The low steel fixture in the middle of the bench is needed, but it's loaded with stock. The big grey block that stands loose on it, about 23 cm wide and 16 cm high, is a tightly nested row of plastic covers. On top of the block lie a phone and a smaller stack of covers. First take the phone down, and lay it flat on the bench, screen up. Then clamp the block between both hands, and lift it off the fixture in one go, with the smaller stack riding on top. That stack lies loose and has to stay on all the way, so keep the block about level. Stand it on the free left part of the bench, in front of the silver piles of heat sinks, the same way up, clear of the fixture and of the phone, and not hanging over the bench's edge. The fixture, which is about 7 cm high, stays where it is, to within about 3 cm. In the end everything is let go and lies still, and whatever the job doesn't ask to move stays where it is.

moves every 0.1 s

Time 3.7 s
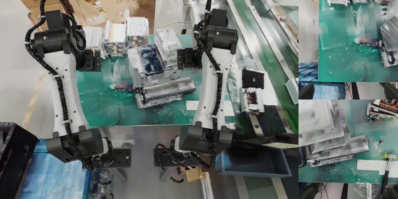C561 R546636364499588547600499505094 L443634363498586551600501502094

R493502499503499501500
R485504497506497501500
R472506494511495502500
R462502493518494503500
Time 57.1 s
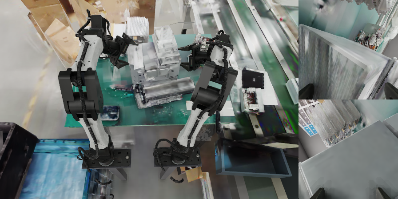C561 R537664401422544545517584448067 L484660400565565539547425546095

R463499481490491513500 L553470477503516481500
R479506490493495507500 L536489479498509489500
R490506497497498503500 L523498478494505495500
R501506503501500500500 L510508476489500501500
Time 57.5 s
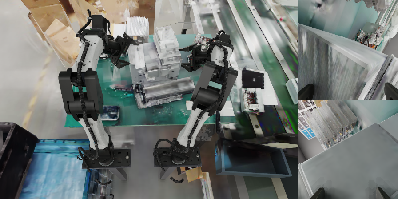C561 R538666401425547546518582446067 L485660400566564539547424546095

R503503505502499501500 L502508475488499501500
R508502506502499501500 L496506475489499502500
R507502506502499501500 L495502482493499502500
R504503505502498502500 L497499488497499502500
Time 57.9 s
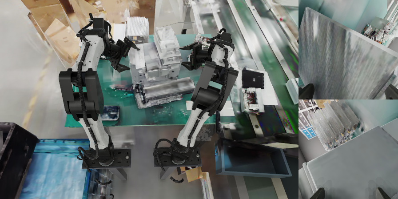C561 R539664402425547547519583448067 L486662394566568531547430553095

R502507503500498503500 L497497493
R501508502499498503500 L497497495
R501508502499498503500 L497497495
R501507502499498503500 L497496495
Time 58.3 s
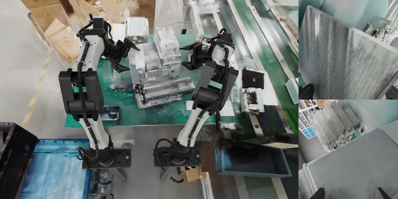C561 R540665403425547547520583449067 L486662394566568531547430554095

R500506501499499503500 L497497495
R499502500 L497497495
L498498496
hold
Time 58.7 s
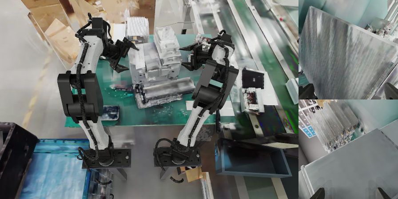C561 R540666403424545546518584448067 L485661393565569532548430553095

L500502499
L500502500
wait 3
L495499499500499499500
R501501500 L488498498500497499500
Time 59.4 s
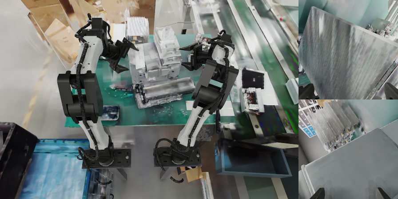C561 R540666403424545546518584449067 L484661393564569533548431554095

R501501500498501499500 L478496495500494497495
R501501500497502499500 L471493492500493495495
R501501500497503499500 L474493492501491493493
R501501500496504499500 L481496493501490491495
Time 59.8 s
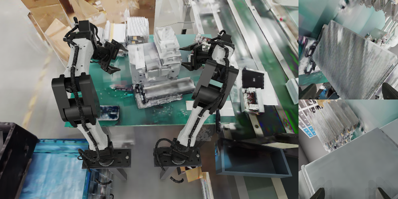C561 R540666403424545546517583447067 L473662391561569538540431561087

R501502500495505498500 L493502496501488488492
R501502499495505497500 L498502503503486487494
R501502499496505496500 L501503509504483486491
R501501499496506496500 L501502514506481486494
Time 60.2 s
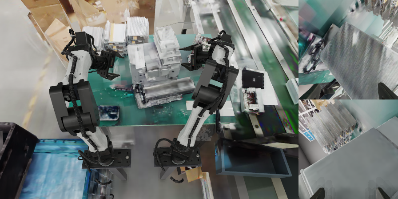C561 R540667403425547546515580442067 L471668387560566545524432569076

R500500498497506496500 L503501517507480486491
R500498498497506495500 L504500519507481486494
R499495499499505495500 L508496521508483488500
R499494500499505495500 L509493521508486491500
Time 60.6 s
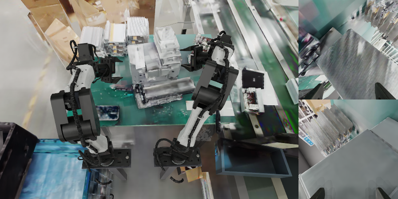C561 R541668403427550547513577438067 L472674387557560556502431573069

R498495499500504495500 L510491520508489494500
R498496499500503496500 L509489518507491496500
R498496498500503496500 L507490516507493497500
R497496499500503496500 L508491514506494497500
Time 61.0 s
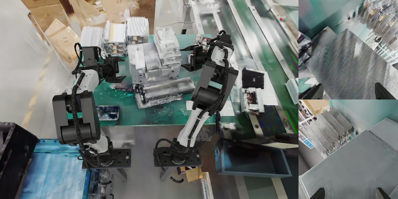C561 R541668402429552548512576436067 L475674389555557561493430572069

R498495499500503496500 L509492513506495498500
R499497500500502497500 L510492512505495498500
L507491511506497499500
R501503500 L504490510506497499500
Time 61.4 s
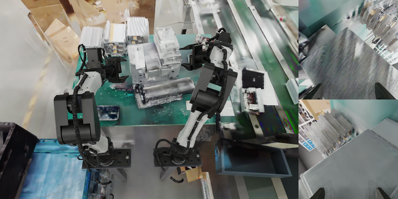C561 R540666402432554549513576436067 L477675390554556563489431571069

R500503500 L502490509506498500500
L502490508505499500500
L503491507505500500500
L503491507505500500500
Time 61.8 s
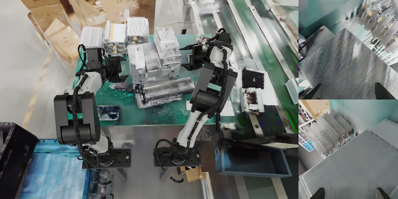C561 R540667402432554549513575436067 L477674391553555564488430570069

L503492506505500500500
L502494505504500501500
L501496503
hold
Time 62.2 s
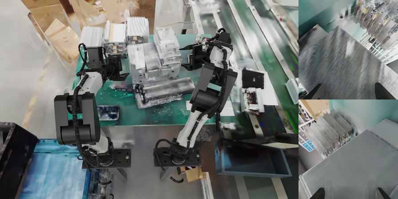C561 R540667402432554549513575436067 L478672392553553566488427568069

hold
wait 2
R497501499 L503500500
R493501499 L506499500
R476498490497495507500 L523492496501507496500
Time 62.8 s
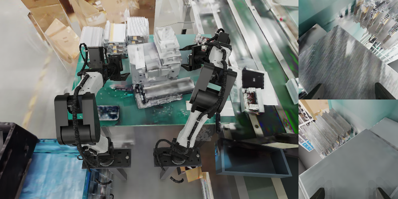C561 R539668402431554548514575435067 L479672392554553566489427568069

R461493482494491513500 L537485492503515491500
R445481471491486522500 L554472483507525486500
R424471459486481532500 L575459473511537481500
R410458449484476540500 L590444462516548477500
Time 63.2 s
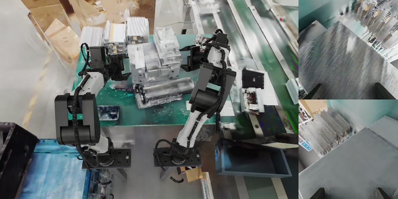C561 R538668402431554548514575435067 L480672392554553566487428568069

R397444440482472549500 L604428451522558474500
R395435438483471552500 L607419448526561473500
R393426437483470556500 L610409444529565472500
R393419436484469557500 L610403443532566472500
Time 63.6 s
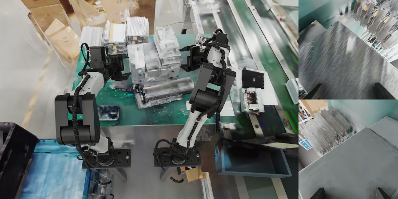C561 R538668402431554548516576437067 L480672392554553566487428568069

R392412436486468558500 L610396443534567472500
R391409436486468558500 L609394442534566472500
R390406435486468558500 L608391442533566472500
R388402434487467558500 L605389442533566472500
R386399433487466558500 L603386441533565472500
R382396431487465558500 L599384441532565472500
R378394430488464558500 L595383441532564472500
R374391428488463557500 L590382440531563472500
R369389426488461557500 L584381440531562472500
R364388423489459557500 L578380440530561472500
R358386421489458557500 L572380440530560472500
R352386418489456556500 L566380440529559472500
R347385416490454556500 L560379439528558472500
R347385416490454556500 L560379439528558472500
R347385416490454556500 L560380439528558472500
R347385416490454556500 L560380439528558472500
R347385416490454556500 L560380439528558472500
R347385416490454556500 L560379439528558472500
R347385416490454556500 L560380439528558472500
R347385416490454556500 L560380439528558472500
R347385416490454556500 L560379439528558472500
R347385416490454556500 L560379439528558472500
R347385416490454556500 L560379439528558472500
R347385416490454556500 L560379439528558472500
R347385416490454556500 L560379439528558472500
R347385416490454556500 L560379439528558472500
R500500500500500500500 L500500500500500500500
hold
R496499500500498502500 L512498499501503499500
R495499499499498503500 L513498498501503499500
R495498498499498503500 L512498498501503498500
R495498499499498503500 L512498498501504498500
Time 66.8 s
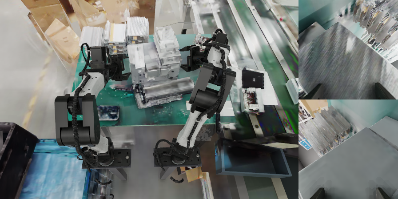C561 R538668402431554548516576437067 L480672392552553567487428568069

R495498499499498503500 L512498498501505497500
R495498498499498503500 L512498498500505497500
R501498500499498503500 L506498497500505497500
R507498502499498502500 L498498495500505497500
R512498503500498502500 L488498492501505498500
R518498503 L478498488502506499500
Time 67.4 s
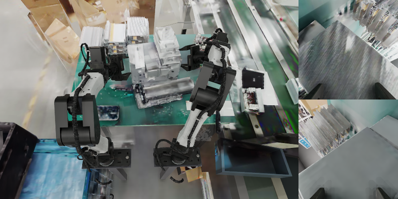C561 R538668403429554546516575436067 L480671392554552566487427567069

R516499502 L481501487506508503500
R513499501502500502500 L487504486509509507500
R508498500503499502500 L495506485513511510500
R506498500503499502500 L495505487518512512500
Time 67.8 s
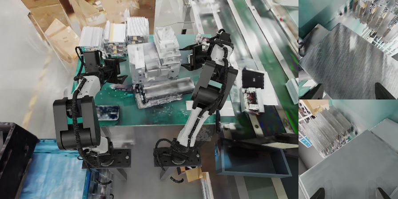C561 R540667403428552546516576437067 L477673388557549566496421562069

R507500500503500502500 L491502490522511514500
R507500500503500502500 L489499491524511515500
R507501500503500502500 L489497492526511516500
R507503499503500502500 L489496492527511517500
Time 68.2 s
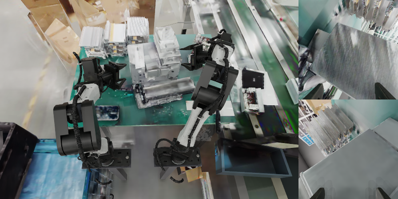C561 R541666403427550547515578439067 L475675385559542569511411544069

R506503500503501502500 L490497492527510518500
R504504500503500501500 L491497491527510518500
R502503501504500501500 L493496492527510518500
R501500502504500501500 L493496493527510519500
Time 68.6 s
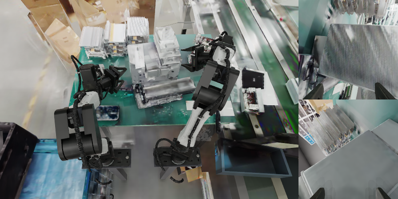C561 R542668402427548548513580441067 L474676382561534572527406521069

R502500501504500501500 L495496494526509520500
R502499501504500501500 L495497493526509520500
R502498501504500501500 L496497494526508520500
R502498501504500501500 L497498495526508521500
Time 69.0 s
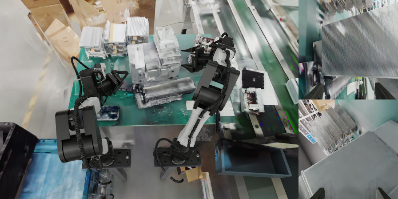C561 R542668402426546549512581443067 L475676380563527573542409497069

R502498501504500501500 L498498497525507521500
R501498501504501501500 L499498498525507522500
R501498500503500500500 L501498500525507522500
R500496500 L502499501525507522500
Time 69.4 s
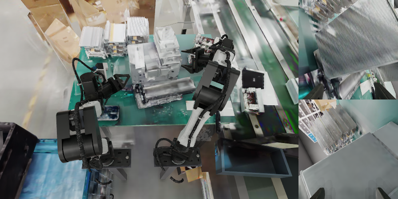C561 R543669402425544550511583445067 L476675380564521574556422474069

R501493501 L504501503524507522500
R501494501 L505505505523506522500
R501494501 L505508508521505522500
R501494501 L504508510521503523500
